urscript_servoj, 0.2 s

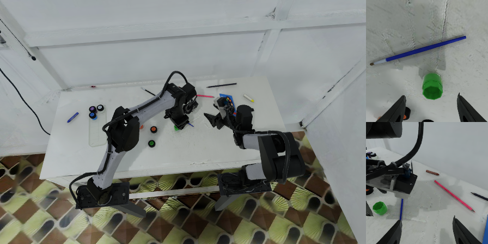R joints 3 78 15 43 -35 -11, 324 -193 122, 73 62 -27, 64 -76 -1, 63. L joints -48 135 118 -73 0 9, 307 -33 55, 1 0 -100, -84 -54 0, 63. Camera -180 -37 959, 48 -2 -88, -8 -100 -2
servoj([0.0590, 1.3647, 0.2665, 0.7470, -0.6043, -0.1931]) # right
rq_move(80) # right
servoj([-0.8402, 2.3622, 2.0652, -1.2739, 0.0078, 0.1598]) # left
rq_move(81) # left

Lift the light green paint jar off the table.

rq_move(78) # right
servoj([-0.8433, 2.3656, 1.9986, -1.2347, 0.0043, 0.1637]) # left
rq_move(78) # left
